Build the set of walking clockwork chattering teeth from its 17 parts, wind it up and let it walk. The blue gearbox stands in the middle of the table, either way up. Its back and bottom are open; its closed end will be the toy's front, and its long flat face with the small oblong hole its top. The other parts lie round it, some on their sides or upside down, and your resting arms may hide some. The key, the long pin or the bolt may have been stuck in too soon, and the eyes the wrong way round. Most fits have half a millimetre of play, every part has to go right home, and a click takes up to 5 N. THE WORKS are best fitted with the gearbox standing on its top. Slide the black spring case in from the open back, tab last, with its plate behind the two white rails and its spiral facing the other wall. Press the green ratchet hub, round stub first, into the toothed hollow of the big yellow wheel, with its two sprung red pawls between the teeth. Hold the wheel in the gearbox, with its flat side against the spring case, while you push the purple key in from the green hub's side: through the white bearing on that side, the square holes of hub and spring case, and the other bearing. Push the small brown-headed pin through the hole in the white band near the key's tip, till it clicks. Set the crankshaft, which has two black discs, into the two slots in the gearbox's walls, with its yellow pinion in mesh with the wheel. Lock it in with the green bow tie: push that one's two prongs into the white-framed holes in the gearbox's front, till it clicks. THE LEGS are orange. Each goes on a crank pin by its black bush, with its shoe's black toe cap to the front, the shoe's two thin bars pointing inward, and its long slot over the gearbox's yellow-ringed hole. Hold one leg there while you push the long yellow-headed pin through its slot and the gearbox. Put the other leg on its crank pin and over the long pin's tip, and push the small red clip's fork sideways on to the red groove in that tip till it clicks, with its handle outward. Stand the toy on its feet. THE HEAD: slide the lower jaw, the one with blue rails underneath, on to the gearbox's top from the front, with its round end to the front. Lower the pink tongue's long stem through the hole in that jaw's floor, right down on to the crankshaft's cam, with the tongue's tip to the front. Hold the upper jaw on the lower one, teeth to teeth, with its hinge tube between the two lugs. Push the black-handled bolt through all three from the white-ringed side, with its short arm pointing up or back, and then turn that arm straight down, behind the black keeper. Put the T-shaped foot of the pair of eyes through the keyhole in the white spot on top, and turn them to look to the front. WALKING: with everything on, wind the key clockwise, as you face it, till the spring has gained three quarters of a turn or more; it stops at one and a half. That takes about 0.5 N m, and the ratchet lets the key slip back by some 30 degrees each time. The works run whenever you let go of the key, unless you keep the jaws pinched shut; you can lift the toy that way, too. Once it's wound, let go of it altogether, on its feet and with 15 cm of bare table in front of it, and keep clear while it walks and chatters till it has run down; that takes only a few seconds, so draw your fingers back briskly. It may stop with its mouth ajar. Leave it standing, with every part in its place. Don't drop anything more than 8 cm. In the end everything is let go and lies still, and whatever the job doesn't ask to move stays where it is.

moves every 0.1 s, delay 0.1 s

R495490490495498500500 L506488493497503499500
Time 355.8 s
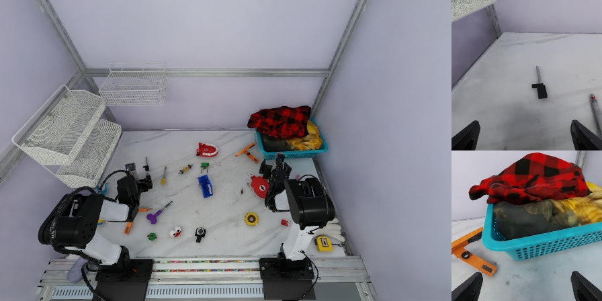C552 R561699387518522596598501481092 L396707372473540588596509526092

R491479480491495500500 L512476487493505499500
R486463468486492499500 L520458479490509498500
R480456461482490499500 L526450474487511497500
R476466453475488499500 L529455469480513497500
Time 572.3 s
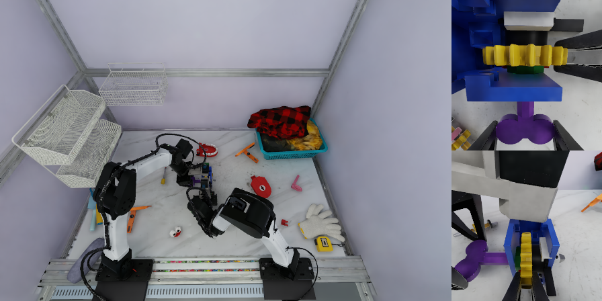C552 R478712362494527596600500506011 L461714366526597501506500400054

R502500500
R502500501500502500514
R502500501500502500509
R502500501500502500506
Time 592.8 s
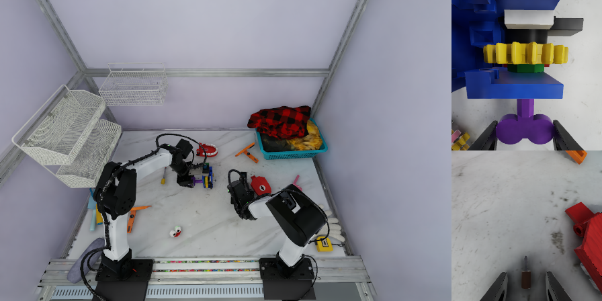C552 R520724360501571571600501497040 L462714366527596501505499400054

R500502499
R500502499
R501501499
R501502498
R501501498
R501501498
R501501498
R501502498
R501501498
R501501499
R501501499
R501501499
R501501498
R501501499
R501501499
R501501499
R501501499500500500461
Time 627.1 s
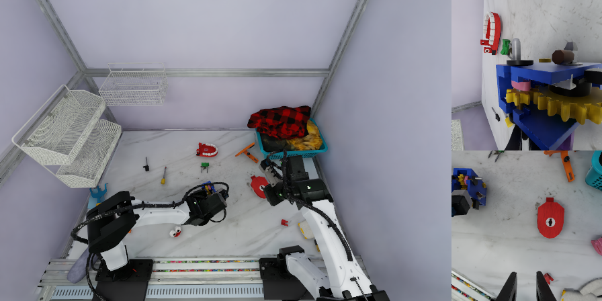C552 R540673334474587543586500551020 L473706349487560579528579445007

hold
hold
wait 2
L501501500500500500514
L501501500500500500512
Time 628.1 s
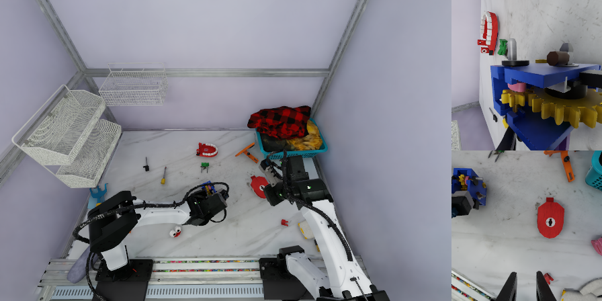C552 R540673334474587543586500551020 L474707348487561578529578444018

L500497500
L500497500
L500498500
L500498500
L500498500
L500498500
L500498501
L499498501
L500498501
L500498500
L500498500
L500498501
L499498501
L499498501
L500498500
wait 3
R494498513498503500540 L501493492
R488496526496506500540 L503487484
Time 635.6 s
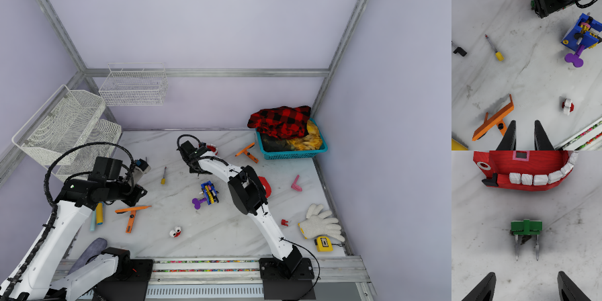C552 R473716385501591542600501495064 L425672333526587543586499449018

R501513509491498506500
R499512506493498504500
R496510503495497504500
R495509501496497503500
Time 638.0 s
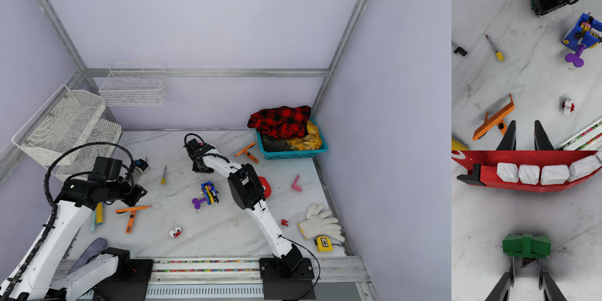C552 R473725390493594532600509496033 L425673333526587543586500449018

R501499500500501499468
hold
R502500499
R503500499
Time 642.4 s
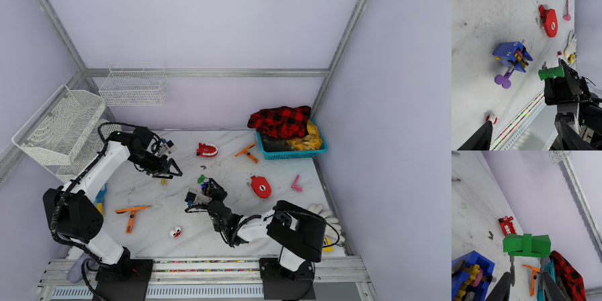C552 R483683349472512595543413523033 L455671349570570490567429478066

R502474498509502508490 L525491495478498486500
R501478498507500508490 L521491493480498487500
R499483498505499507490 L519490493482498488500
R498485497504499506490 L519491494483498489500
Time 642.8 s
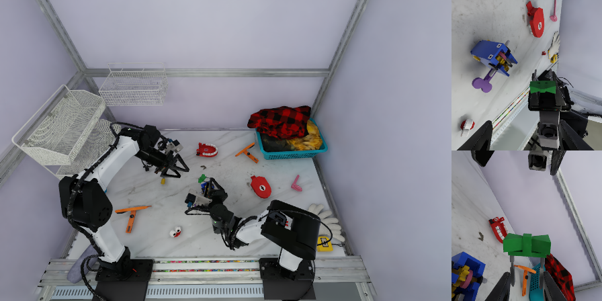C552 R484680349475504597544412515033 L461671352578560481560420492066

R498489497503499505490 L518493494483499490500
R499492498502499504490 L516493494484499491500
R500494499501499503490 L515493495485499491500
R500497500 L514493494485499492500
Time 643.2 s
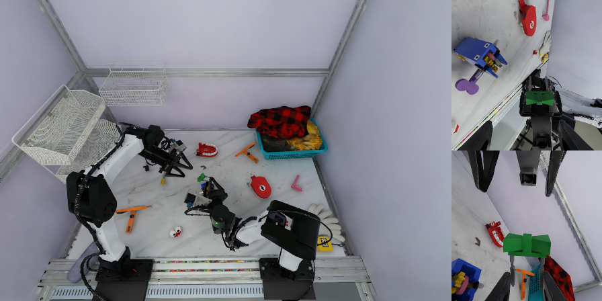C552 R484677348474501597548413513033 L465670353581553477555416500066

L514493494485499492500
L511494493487499493500
L509495492489500494500
L507495492491500495500
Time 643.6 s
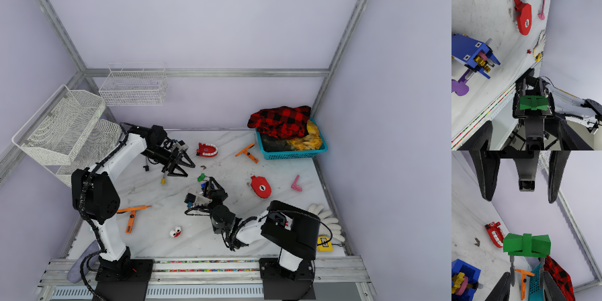C552 R484677348474501597548413513033 L467669353584549475552415506066

L506496492492500496500
L506496492492500496500
L506497492492500496500
L504497493493500496500
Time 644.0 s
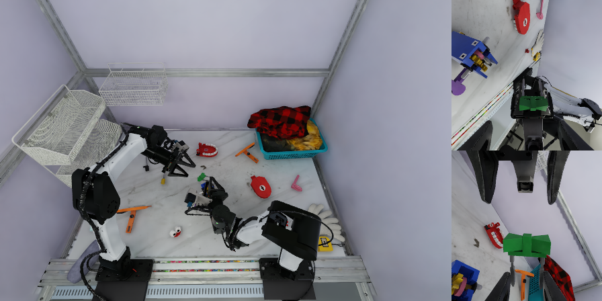C552 R484676348474500597549414513033 L468669353584547474550414508066

R500502500 L502500495495500498500
R500502500 L500501497496500499500
L500502498
L500503498
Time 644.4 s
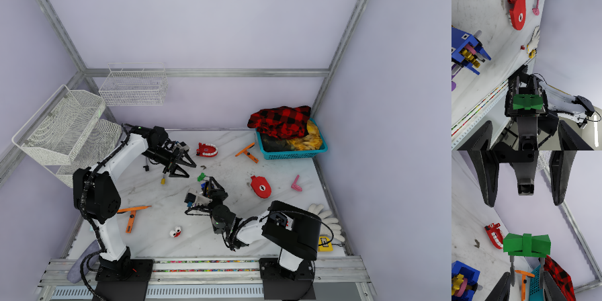C552 R484676348474500597549414513033 L469668352586543472548413512066

L499502499
L499502499
hold
hold
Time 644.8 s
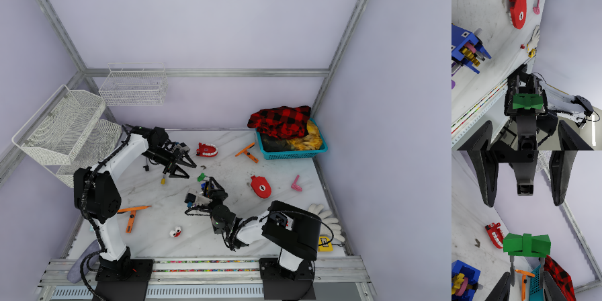C552 R484677348474500597549414513033 L469668351586543472548413514066

hold
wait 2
L505501497506499501500
L511502494511498502500
L516501492514498503500
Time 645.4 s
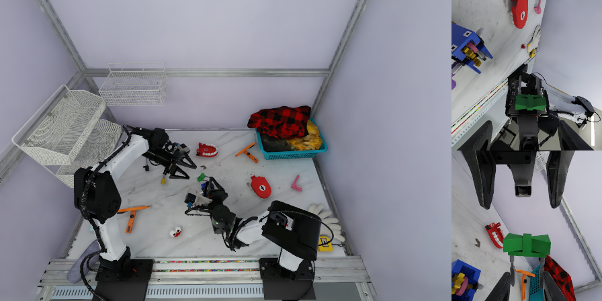C552 R484677348474500597548414513033 L469670350585543471549414515066

L517493497517498502500
L512491505515497502500
L509496508511496502500
L507500508508497502500
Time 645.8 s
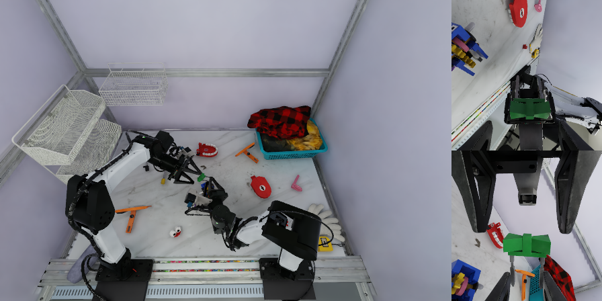C552 R484677348474500597548414513033 L474671346585546474549413508066

L508500505507497501500
L507496505507498501500
L506495504507498501500
L507494505507498501500
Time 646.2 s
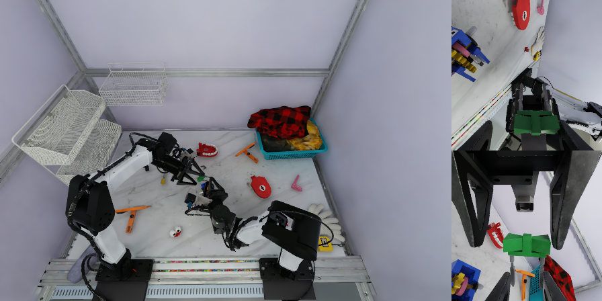C552 R484677348474500597548414513033 L476673346585547475550414508066

L506495504507498501500
L504494504507498500500
L502492504507498500500
L501491505507498500500
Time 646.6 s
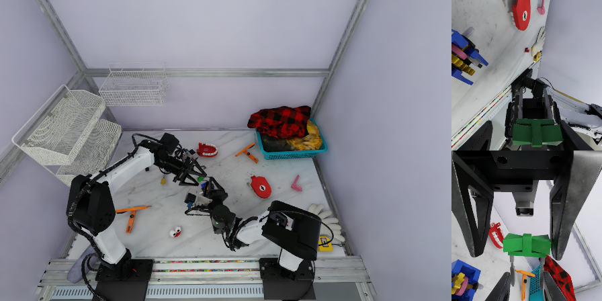C552 R484677348474500597548414513033 L478675346584547475551414509066

L500489505508498500500
L500490504507499500500
L500490504507499500500
L500491503506499500500
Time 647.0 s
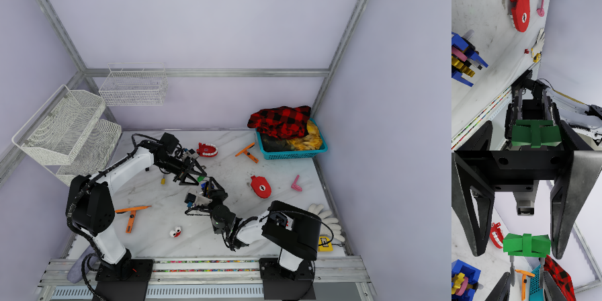C552 R484677348474500597548414513033 L478674347585548476550414507066

L500494503505499500500
L501497503
hold
hold
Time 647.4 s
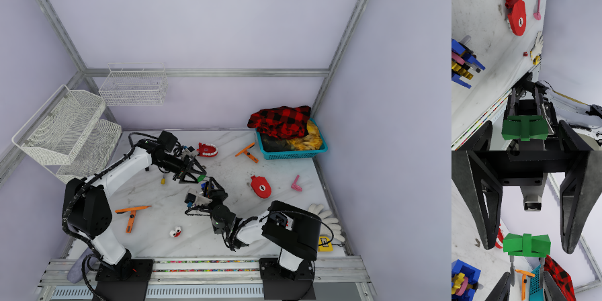C552 R484677348474500597548414513033 L478672347585549480550414503066

hold
hold
L500501500499500500460
L500501500499500500460
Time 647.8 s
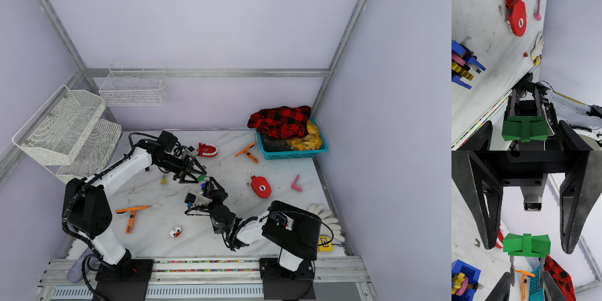C552 R484677348474500597548414513033 L478672347585549480550414503058

L500501500499500500460
L500501500499500500461
L500501500499500500461
L500501500499500500461
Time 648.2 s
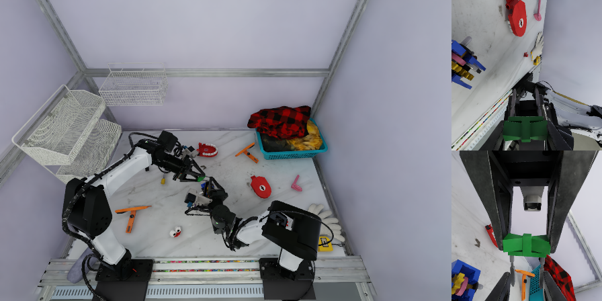C552 R484677348474500597549414513033 L478672347585549480550414503039

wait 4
R500500500500500500516
R500500500500500500516
R500500500500500500515
hold
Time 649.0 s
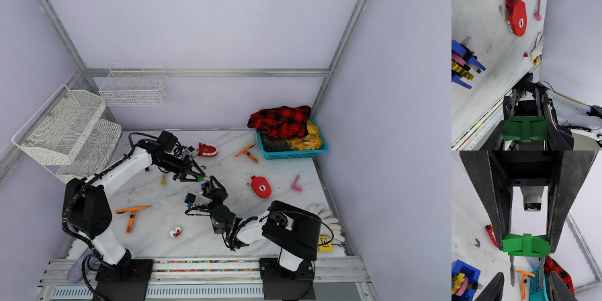C552 R484677348474500597549414513047 L478672347585549480550414503039

hold
hold
hold
hold
hold
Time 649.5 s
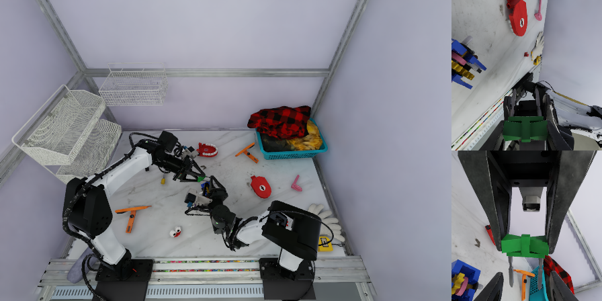C552 R484677348474500597549414513048 L478672347585549480551414504039

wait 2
R503501490500500500528 L493499498504501503490
R505501480500500500528 L485499496508501506490
R507502476499500503515 L475499493513502511490
R507500478498501506500 L468498492519502514490
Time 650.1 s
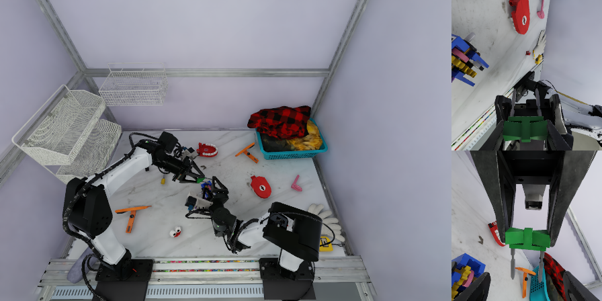C552 R484678345472502596547413515075 L477674346583551479553415503039

R508504488494502513500 L460495490523502516490
R507510494490501517500 L457495489525502518490
R505517498487500520500 L455501487523503520490
R504522498485499521500 L455506488522503521490
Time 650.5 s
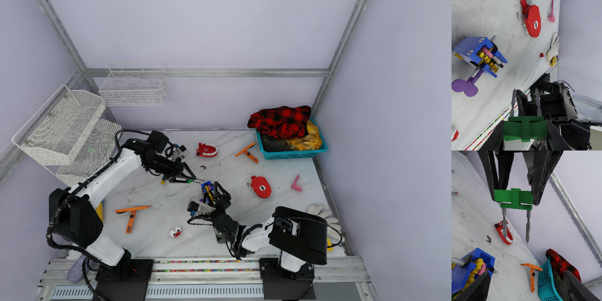C552 R486679340472504596556419520076 L468671344576564489563423487039

R502525499484499522500 L454508488521503521490
R501525499483498523500 L453508488522503522490
R501525500483498524500 L453506489523503522490
R501525500483498524500 L454505490523503522490
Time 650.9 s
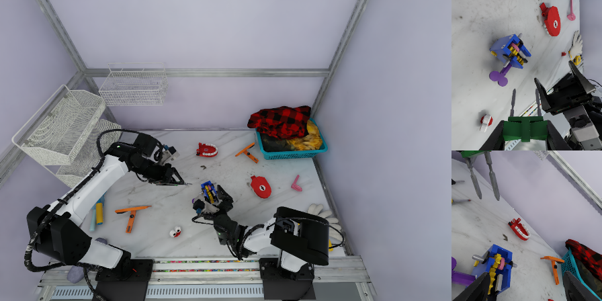C552 R487686340469511594570436531076 L456671340564577501574439473039

R500525499483497524500 L453505492523503522490
R499525499483497524500 L453505493522503522490
R499526498483497523500 L453505493522502522490
R499526498483497522500 L455505494521502521490
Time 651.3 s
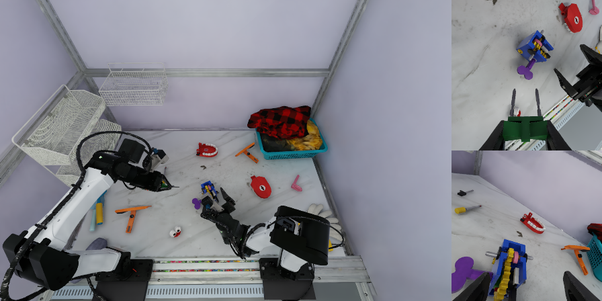C552 R488692340464518592582459540076 L444671337551585516582458460039

R498521498487497516500 L465504496517502517490
R498518499489498515500 L469503499515502516490
R497514499491498514500 L472503501514502515490
R498513499491498513500 L472504501513501514490
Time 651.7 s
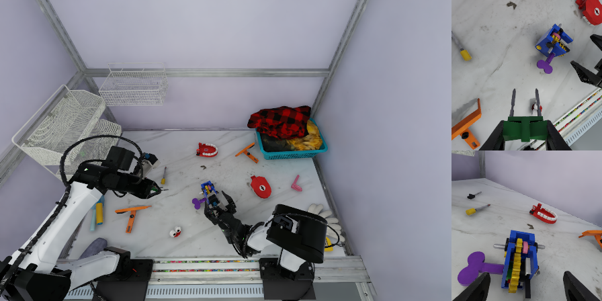C552 R488698340459524588586478546076 L436672334540588527585475454039

R498510499493499512500 L475501502513501512490
R497505500495499510500 L481500504511500509490
R497505500496499508500 L484500505510500508490
R498505501496499508500 L485500505510500508490
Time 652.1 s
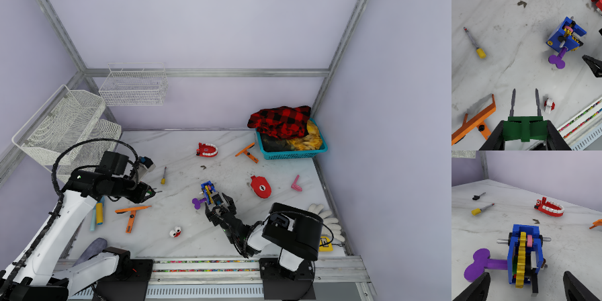C552 R488701339456526586587489548076 L431672333534588533586485451039

R499506500496499507500 L484500505510500509490
R499507500496499507500 L483499505511500509490
R499506500496500507500 L482499505511500509490
R499504501497500506500 L485499505510499507490
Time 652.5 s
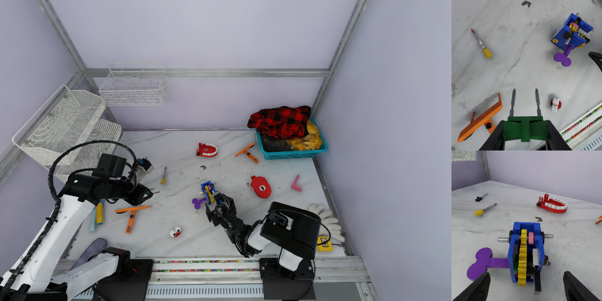C552 R488702339454527585587496549076 L428673332530588536586491450039

R499502501498500505500 L488498506508499506490
R499501501499500503500 L491498507507499505490
L492499508506499504490
R499502500 L492499508506499504490
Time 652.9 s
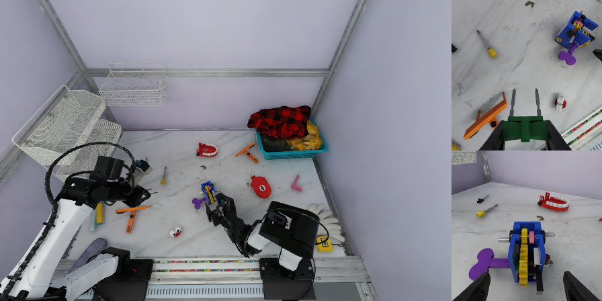C552 R488703339453527584587500549076 L427673332529588538586494449039

L493499508506499504490
L494499506505499503490
L496498504504499502490
L498498503
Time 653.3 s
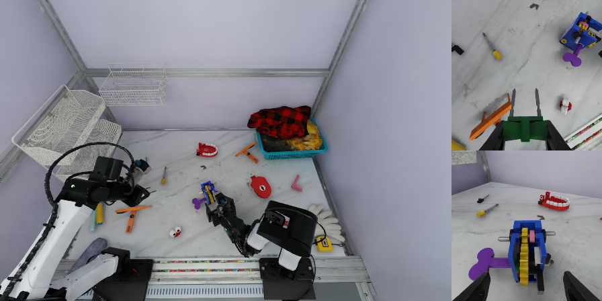C552 R488703339453527584587501549076 L425673333526587542586498449039

L499500501
hold
hold
hold
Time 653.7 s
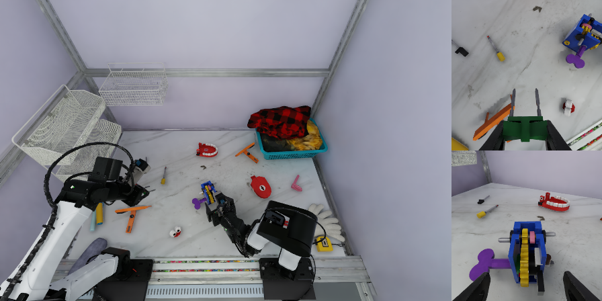C552 R488703339453526584587501549076 L425672334525586544587500450039

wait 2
R497503507500501499500
R494506513
R493504514501502499500
R489498515
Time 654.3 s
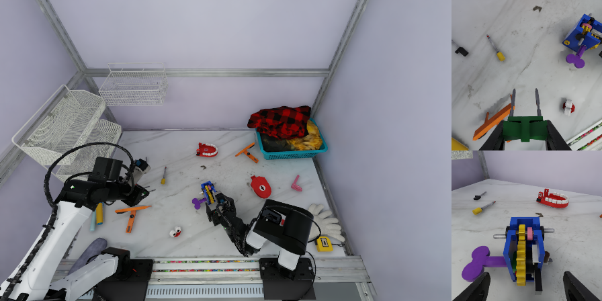C552 R488706341455529584588500547076 L425672334525586544587500450039

R488494513502500502500
R488494513
R490495512
R491496510
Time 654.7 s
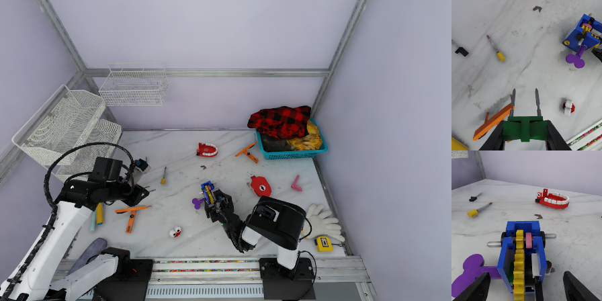C552 R486707345456528585589500546076 L425672334525586544587500450039

R491497510
R491498510
R491497509
R492495506
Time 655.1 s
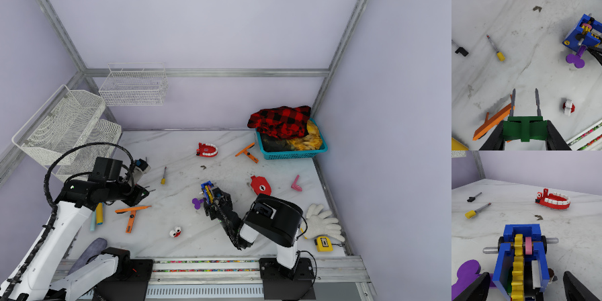C552 R485708347456529585589500546076 L425672334525586544587500450039

R493493504503498501500
R494493503503499501500
R494494503
R495494503
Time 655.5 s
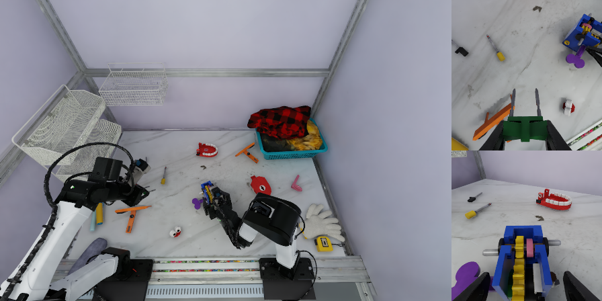C552 R485708348455528585589500546076 L425672334525586544587500450039

R496494503
R497496502
R499498501
hold
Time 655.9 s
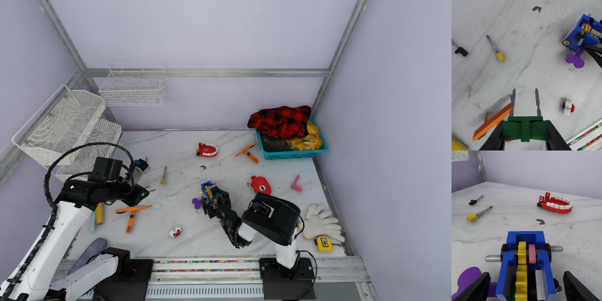C552 R484706348455526585588500547076 L425672334525586543586500450039

hold
hold
R500501500499500500460
R500501500499500500460
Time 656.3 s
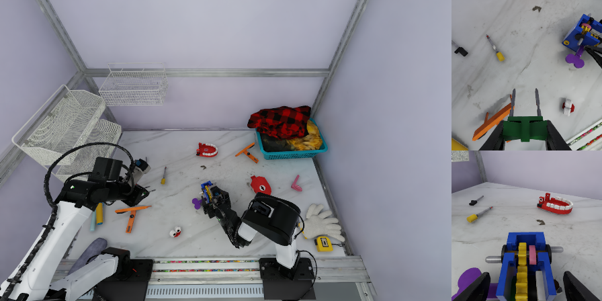C552 R483706348455526585588500547067 L425672334525586543586500450039

R500501500499500500460
R500501500500500499460
R500500500500500500460
R500500500500500500460
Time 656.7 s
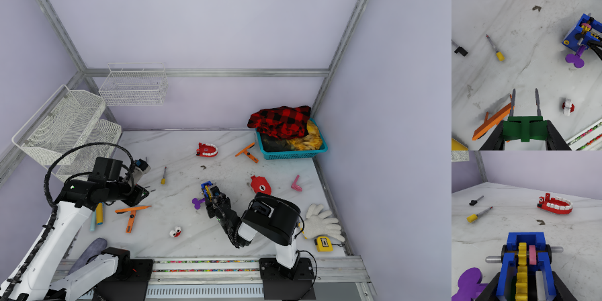C552 R483706348455526585588500547046 L425673333525587543586500450039

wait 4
R501498500500494500490 L504503503501504498490
R501495501500489500490 L508507506502509495490
R502495500500482499490 L514512511505514492490
R502495497500476500490 L519512517508518489490
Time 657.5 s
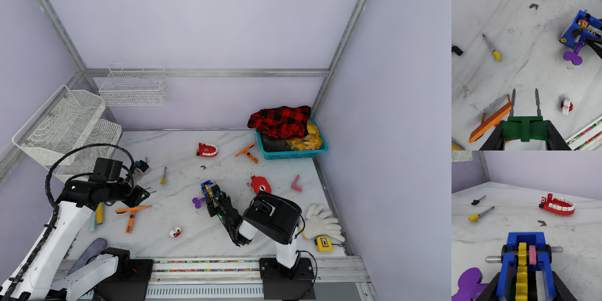C552 R484706350451527583586500551046 L425675333529586541585497448039

R500496495501472500490 L524512520510522487490
R498496493502470500490 L526510523511524486490
R495496490502468500490 L527510524512525485490
R493496488502467501490 L528509523513526485490
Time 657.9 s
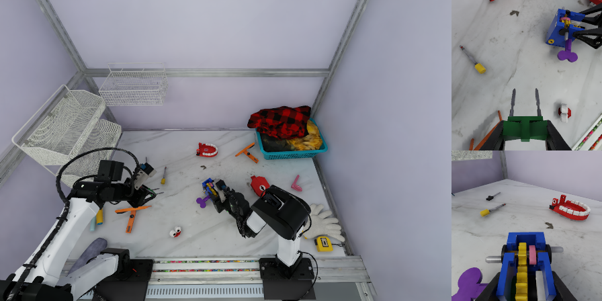C552 R487706353435528571574501568046 L430682336545581537575489434039

R492496487502466501490 L528509522514526484490
R490496486501465501490 L528508521514526484490
R488496486501464501490 L528508521514525483490
R488496486501464501490 L527508520514525483490
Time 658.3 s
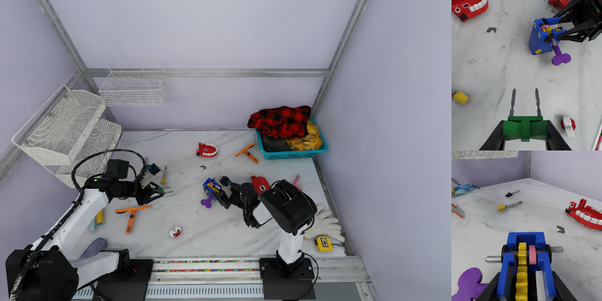C552 R488706354419528552554501584046 L437688341563572530557483419039

R488498485501467502490 L527508519514525482490
R490501485501469502490 L526508518514525482490
R492500484501477502490 L525508517514525482490
R493500484501484502490 L525506517514524482490
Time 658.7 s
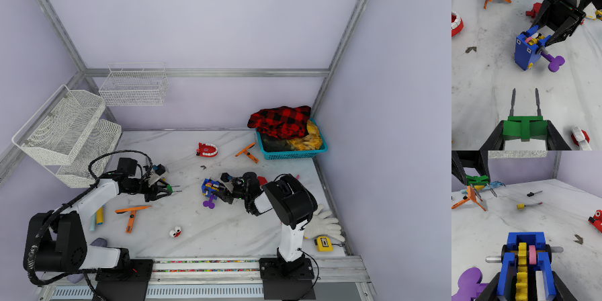C552 R487706355409527530532501595046 L443695346578560518536481409039

R495499484500489502490 L525502519515524481490
R495499487500492501490 L526500519516524480490
R496499490500494501490 L526501517515524480490
R496499491499495501490 L526503512513524481490
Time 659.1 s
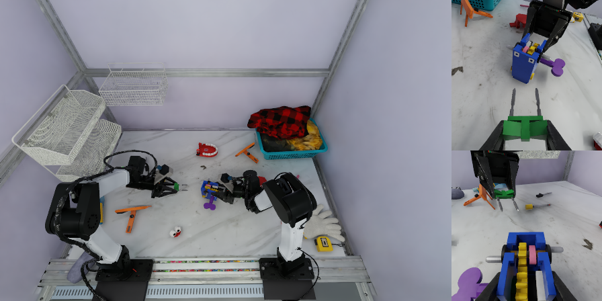C552 R486706353406526523524500597046 L448701352588547505514485402039

R497499493499496501490 L521499505509518484490
R497499495499497501490 L518498502506516485490
R498499497 L516497499504514486490
R498499498 L516498501503513487490
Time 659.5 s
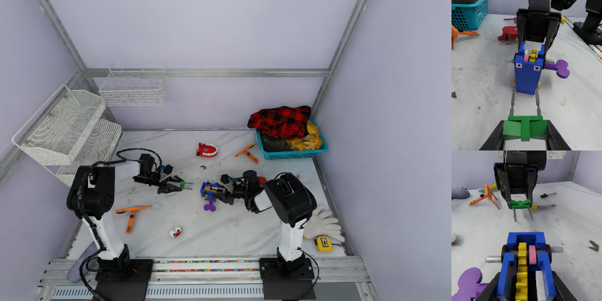C552 R486706351405526520521501598046 L453704356593537493494495400039

L513499497501510489490
L512496494499507491490
L513494494498505492490
L514494495497504493490
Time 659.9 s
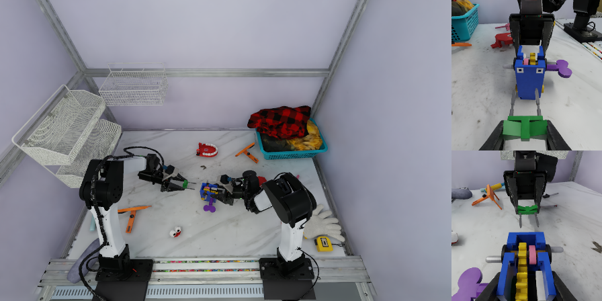C552 R485706351405526519520502598046 L456705357594532485484500401039

L515496496497503494490
L514497497496503494490
L511497499496502494490
L508498500496501495490
